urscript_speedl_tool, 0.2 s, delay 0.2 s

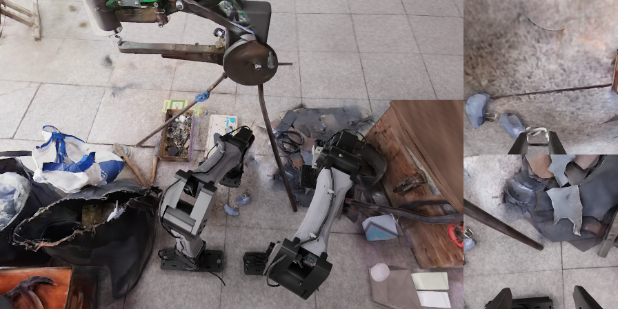R 252 769 302, 1 98 20, 99 1 -14, 57. L 9 896 361, -1 100 -2, 22 2 98, 21. Camera 965, 1 89 46, 100 -1 0

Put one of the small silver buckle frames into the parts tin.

speedl(in_tool([-0.020, -0.100, 0.042, 0.04, -0.09, -0.59]), a=5) # right
rq_move(98) # right
speedl(in_tool([0.122, 0.032, -0.020, -0.23, 0.12, -0.01]), a=5) # left
rq_move(255) # left
